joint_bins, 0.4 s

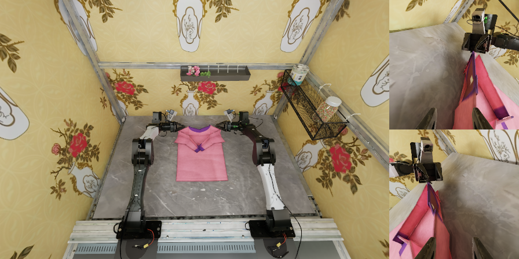R joints 3 165 138 -10 -75 2, 606 -113 50, 16 97 -16, 76 -23 -61, 39. L joints -2 163 135 -15 76 2, 600 130 54, 16 -97 -18, -74 -24 63, 39. Camera -122 50 877, 64 0 -77, -1 -100 0

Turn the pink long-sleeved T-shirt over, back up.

126 128 127 130 127 129 114 129 125 122 132 128 129 112
